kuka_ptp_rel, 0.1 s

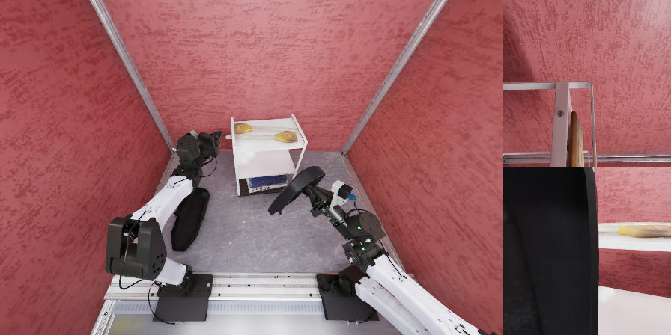R joints 24 41 20 33 -13 7, 260 -145 322, 78 59 21, 61 -79 -7, 4. L joints -8 90 68 23 17 -90, 494 191 361, 91 -41 2, -2 0 100, 0. Camera -52 59 797, 64 -1 -77, 0 -100 1

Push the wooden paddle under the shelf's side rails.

R: GRIP(0.0)
L: PTP_REL {A1 -0.04, A2 -0.07, A3 -0.15, A4 0.16, A5 -0.12, A6 0.05}
